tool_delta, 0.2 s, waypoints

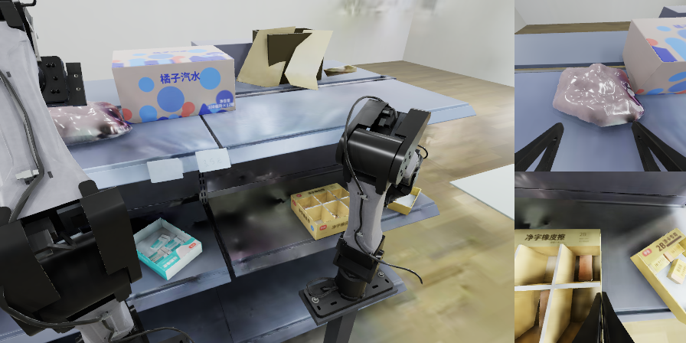R 299 520 686, -18 74 65, 94 -7 35, 3. L -357 150 485, -31 52 79, 93 2 35, 92. Camera 583, 0 52 85, 100 0 0

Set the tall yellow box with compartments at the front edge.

R502497500502501500497 L500500500
